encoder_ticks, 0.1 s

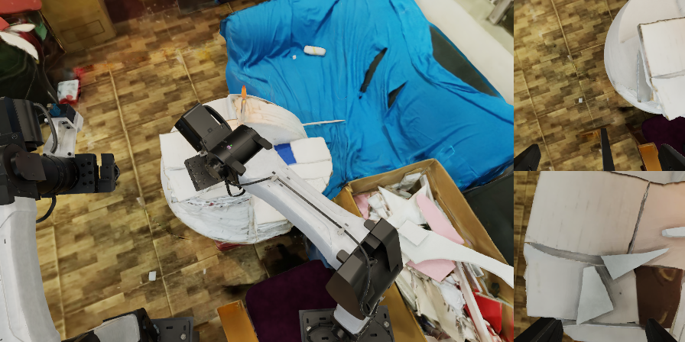R joints 42 102 99 -60 3 18, 327 55 399, 37 26 -89, 42 -91 -9, 66. L joints 13 78 97 -83 7 11, 283 274 488, 45 -1 -89, -1 -100 1, 95. Camera -10 -32 1044, 45 -1 -89, -5 -100 -1
2531,3213,3176,1365,2088,2253,66,2193,2939,3151,1107,2124,2179,95

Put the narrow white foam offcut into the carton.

2533,3219,3188,1373,2081,2248,65,2193,2939,3151,1107,2124,2179,95
